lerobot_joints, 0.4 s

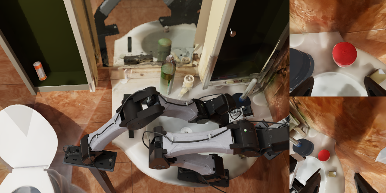R joints -83 38 55 -63 -24 -24, 97 -406 251, 49 -56 -67, -75 -67 0, 59. L joints -67 131 94 2 13 8, 210 -355 81, 10 -81 -57, -99 -13 0, 86. Camera -271 -38 1051, 49 8 -87, 15 -99 0
{"right_j1.pos": -82.6, "right_j2.pos": 38.1, "right_j3.pos": 54.7, "right_j4.pos": -63.5, "right_j5.pos": -23.9, "right_j6.pos": -24.4, "right_grip.pos": 64, "left_j1.pos": -66.8, "left_j2.pos": 131.2, "left_j3.pos": 93.9, "left_j4.pos": 2.5, "left_j5.pos": 13.0, "left_j6.pos": 8.1, "left_grip.pos": 94}

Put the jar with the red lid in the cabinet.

{"right_j1.pos": -82.6, "right_j2.pos": 38.1, "right_j3.pos": 54.7, "right_j4.pos": -63.5, "right_j5.pos": -23.9, "right_j6.pos": -24.4, "right_grip.pos": 63, "left_j1.pos": -67.4, "left_j2.pos": 132.4, "left_j3.pos": 94.9, "left_j4.pos": 3.2, "left_j5.pos": 14.3, "left_j6.pos": 8.2, "left_grip.pos": 95}
